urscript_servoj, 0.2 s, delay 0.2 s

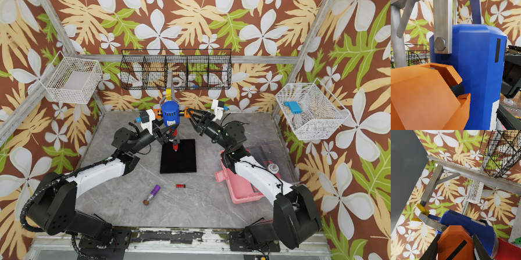R joints 27 79 55 44 -28 84, 352 -37 394, 53 80 28, 36 8 -93, 36. L joints -27 84 48 56 29 -9, 352 32 352, 51 -81 29, -85 -53 -1, 62. Camera -127 -66 871, 64 1 -77, 2 -100 0
servoj([0.4720, 1.3816, 0.9645, 0.7594, -0.4886, 1.4639]) # right
rq_move(159) # right
servoj([-0.4731, 1.4742, 0.8449, 0.9748, 0.5120, -0.1542]) # left
rq_move(88) # left

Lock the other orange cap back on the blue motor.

servoj([0.4628, 1.3832, 0.9643, 0.7314, -0.4947, 1.4663]) # right
rq_move(191) # right
servoj([-0.4726, 1.4742, 0.8449, 0.9746, 0.5111, -0.1566]) # left
rq_move(120) # left
